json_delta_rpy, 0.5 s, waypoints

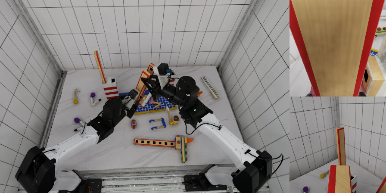R 344 -20 396, 61 79 0, 79 -61 -7, 15. L 358 30 229, 79 -53 -31, -60 -76 -26, 45. Camera -99 -2 933, 55 -2 -83, -4 -100 0

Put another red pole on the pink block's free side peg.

{"right": {"position": {"x": -0.5, "y": 0.4, "z": 0.8}, "rotation": {"roll": 0.4, "pitch": 0.3, "yaw": 0.1}, "grip": 0.32}, "left": {"position": {"x": -0.2, "y": 0.0, "z": -0.8}, "rotation": {"roll": 0.4, "pitch": 0.6, "yaw": -0.1}, "grip": 0.00}}
